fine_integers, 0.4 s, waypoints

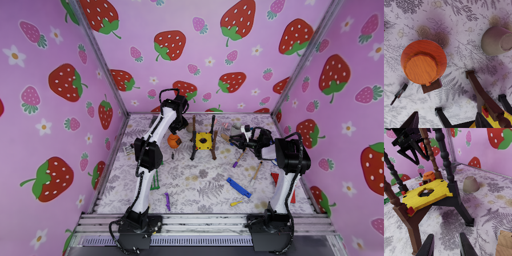R 424 -178 118, 34 94 -8, 90 -35 -25, 27. L 457 135 162, 20 -3 -98, 60 -79 15, 59. Camera -124 55 882, 64 0 -77, 0 -100 -1
42430,-17811,11776,-16003,-8395,-12404,2661,45741,13531,16231,28730,9798,2791,5867

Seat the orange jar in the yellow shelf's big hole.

42428,-17819,11788,-16011,-8388,-12406,2736,43829,14494,13238,28236,13537,395,5936
